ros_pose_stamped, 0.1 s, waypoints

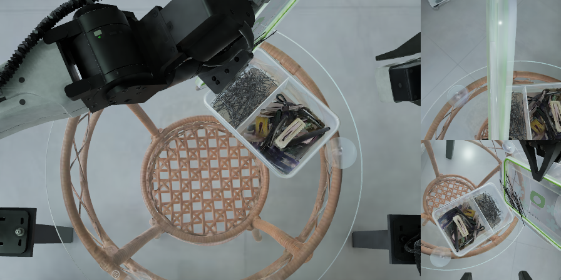R 175 -196 333, 11 65 -75, 91 24 34, 34. L 253 -29 251, 48 -46 -75, -72 -69 -4, 11. Camera -8 -6 854, 20 1 -98, 2 -100 -1
right_pose: {position: {x: 0.1750, y: -0.1964, z: 0.3325}, orientation: {x: -0.528, y: -0.772, z: -0.322, w: 0.148}}
right_gripper: {position: 0.0344}
left_pose: {position: {x: 0.2526, y: -0.0291, z: 0.2509}, orientation: {x: 0.857, y: -0.372, z: 0.335, w: 0.122}}
left_gripper: {position: 0.0105}

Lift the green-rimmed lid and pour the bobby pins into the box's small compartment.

right_pose: {position: {x: 0.1749, y: -0.1957, z: 0.3324}, orientation: {x: -0.527, y: -0.772, z: -0.324, w: 0.147}}
right_gripper: {position: 0.0345}
left_pose: {position: {x: 0.2394, y: -0.0390, z: 0.2435}, orientation: {x: 0.818, y: -0.455, z: 0.341, w: 0.084}}
left_gripper: {position: 0.0000}
